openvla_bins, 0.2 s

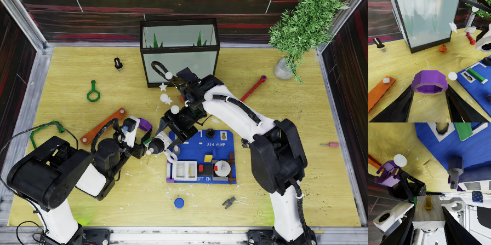R -59 51 795, -63 61 48, 68 73 -5, 48. L -143 22 877, 43 -63 64, 89 43 -18, 56. Camera 857, 1 -42 -91

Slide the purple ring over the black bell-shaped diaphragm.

128 128 128 128 128 128 100 124 124 118 133 130 125 126
